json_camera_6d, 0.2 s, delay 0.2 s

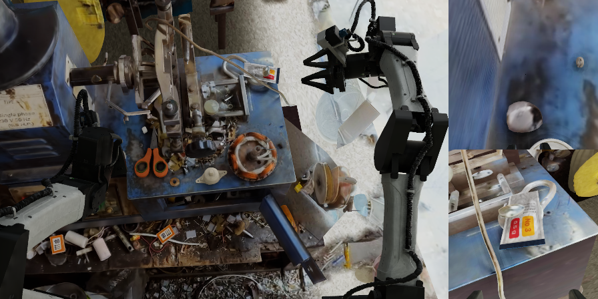R 202 -190 1001, -92 3 38, 19 -82 54, 57. L -275 2 944, -16 -33 93, 97 -21 9, 16. Camera 904, 1 -39 -92
{"right": {"position": [0.202, -0.190, 1.001], "rotation": [-0.329, -0.570, -0.753, 0.190, -0.821, 0.539], "gripper": 0.057}, "left": {"position": [-0.275, 0.002, 0.944], "rotation": [-0.169, -0.918, -0.359, 0.973, -0.213, 0.086], "gripper": 0.016}}

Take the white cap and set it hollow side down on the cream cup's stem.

{"right": {"position": [0.202, -0.190, 1.001], "rotation": [-0.329, -0.569, -0.754, 0.190, -0.821, 0.538], "gripper": 0.057}, "left": {"position": [-0.275, 0.019, 0.959], "rotation": [-0.148, -0.937, -0.316, 0.979, -0.184, 0.088], "gripper": 0.016}}
